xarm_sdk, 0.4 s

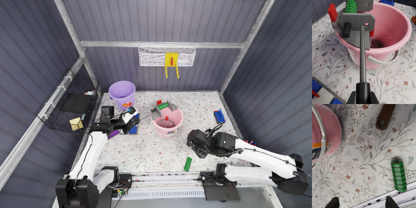R 134 -141 183, 40 18 -90, -60 -69 -40, 54. L 267 174 234, 44 -74 -51, -86 -51 -1, 16. Camera -141 71 878, 64 -2 -76, -2 -100 1
right.set_servo_cartesian([134.1, -140.8, 183.0, -155.8, -9.7, -45.0])
right.set_gripper_position(493)
left.set_servo_cartesian([266.6, 173.7, 233.9, -179.3, -59.1, -59.9])
left.set_gripper_position(145)

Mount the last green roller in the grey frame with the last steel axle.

right.set_servo_cartesian([96.8, -148.4, 130.6, -173.5, -4.0, -31.1])
right.set_gripper_position(496)
left.set_servo_cartesian([258.5, 171.5, 233.8, -180.5, -60.2, -60.0])
left.set_gripper_position(0)
